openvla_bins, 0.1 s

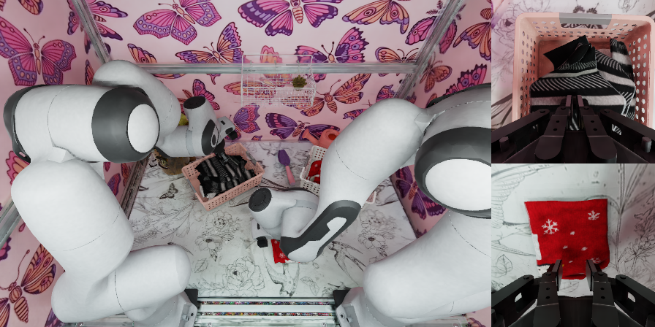R 167 280 866, 40 57 71, -5 -76 64, 30. L -90 -12 1006, 19 52 83, 56 64 -53, 5. Camera 890, 0 -64 -77

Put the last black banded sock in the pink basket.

128 129 129 128 128 126 89 127 129 128 127 127 129 136
